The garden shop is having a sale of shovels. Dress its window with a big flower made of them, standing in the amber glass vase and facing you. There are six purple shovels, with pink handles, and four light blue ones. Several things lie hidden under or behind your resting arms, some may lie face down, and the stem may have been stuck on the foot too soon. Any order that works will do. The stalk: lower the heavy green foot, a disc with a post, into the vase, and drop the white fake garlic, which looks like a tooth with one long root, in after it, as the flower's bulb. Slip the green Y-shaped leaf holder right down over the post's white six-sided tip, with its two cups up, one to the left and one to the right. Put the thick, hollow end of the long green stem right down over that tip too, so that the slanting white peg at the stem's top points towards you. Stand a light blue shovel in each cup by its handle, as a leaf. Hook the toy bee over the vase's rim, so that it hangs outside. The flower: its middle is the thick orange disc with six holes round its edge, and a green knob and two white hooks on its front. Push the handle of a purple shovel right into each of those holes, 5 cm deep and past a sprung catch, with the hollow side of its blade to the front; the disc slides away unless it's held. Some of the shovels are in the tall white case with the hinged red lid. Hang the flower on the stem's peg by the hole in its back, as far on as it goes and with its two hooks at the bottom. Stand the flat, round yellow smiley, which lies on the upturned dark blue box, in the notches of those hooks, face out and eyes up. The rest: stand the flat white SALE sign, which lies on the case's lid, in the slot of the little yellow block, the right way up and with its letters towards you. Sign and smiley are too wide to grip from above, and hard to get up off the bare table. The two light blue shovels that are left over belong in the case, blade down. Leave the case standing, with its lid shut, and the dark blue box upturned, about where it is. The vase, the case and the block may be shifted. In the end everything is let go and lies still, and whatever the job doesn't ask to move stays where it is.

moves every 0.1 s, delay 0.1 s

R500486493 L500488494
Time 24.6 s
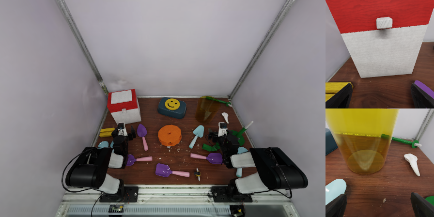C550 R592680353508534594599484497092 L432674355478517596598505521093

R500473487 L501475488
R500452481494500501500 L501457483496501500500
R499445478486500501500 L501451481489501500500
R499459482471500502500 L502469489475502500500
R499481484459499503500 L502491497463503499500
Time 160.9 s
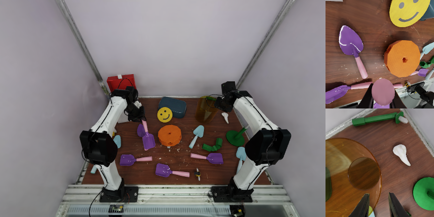C550 R597652381522588543588501453027 L468656353536593505592464518024

L524560481468496501490
L517544488477496501490
L512532492484497500490
L509525494490498499490
L507525495492498499490
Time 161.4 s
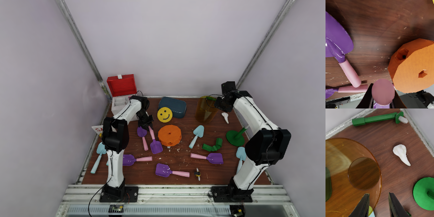C550 R597652381522588543588501453027 L478682350532591474592476531024

L504519493493498499490
L503514490493499499490
L501508487492499499490
L501506485492499499490
L501505484492499499490
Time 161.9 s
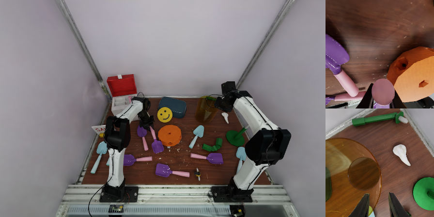C550 R597652381522588543588501453027 L479686352533591475592475531024

L501506484492499499490
L500504486493500499490
L500501490495500499490
L500500493496500500490
L499501494497500500490
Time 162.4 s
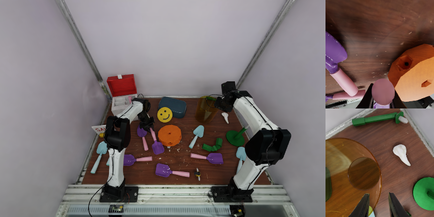C550 R597652381522588543588501453027 L480687349534589471591476533024

L499501496
L499501498
hold
hold
hold
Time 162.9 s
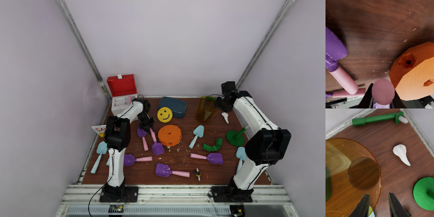C550 R597652381522588543588501453027 L480687348534589469591477534024

hold
R496497498503501503516 L499491499502499497490
R491494495506501506516 L499482497503498495490
R484490492510502512508 L500470495506496491490
R478481490514502516500 L501457496510494487490
R470472492519502520500 L504438499517492480490
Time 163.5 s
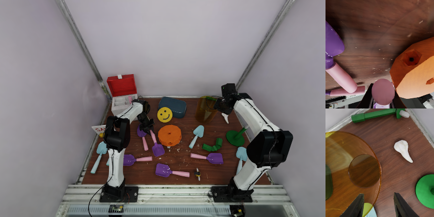C550 R596654379518588544587507452042 L480686344538586467590475536024

R465470493522501523500 L507427502521490475490
R459471493523500528500 L514423507524490471490
R455471493524499531500 L520423512526490468490
R451469494524497534500 L527424520526492466490
R448466495524495536500 L531422526526494465490
